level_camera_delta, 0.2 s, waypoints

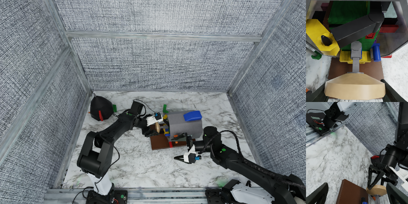R 127 710 278, -97 24 -1, -18 -71 68, 91. L 41 775 430, 77 63 11, 15 -1 -99, 76. Camera 900, 2 78 63, 100 -3 0

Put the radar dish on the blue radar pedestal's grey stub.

R500500500500500500501 L508500501500500500497
